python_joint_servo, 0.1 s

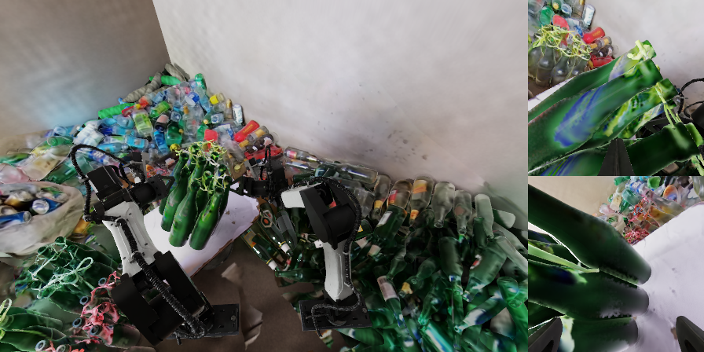R joints 22 117 63 30 -52 40, 407 113 136, 22 95 -24, 45 -32 -83, 93. L joints 38 77 66 -37 55 6, 344 293 276, 81 -41 -42, -14 -83 54, 0. Camera -110 31 827, 64 -4 -77, -5 -100 1
right.servo_j([0.391, 2.041, 1.108, 0.526, -0.908, 0.700])
right.gripper.move(0.093)
left.servo_j([0.663, 1.352, 1.159, -0.646, 0.967, 0.105])
left.gripper.move(0.000)

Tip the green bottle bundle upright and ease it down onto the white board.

right.servo_j([0.368, 1.991, 1.128, 0.451, -0.886, 0.694])
right.gripper.move(0.094)
left.servo_j([0.710, 1.397, 1.166, -0.784, 1.006, 0.194])
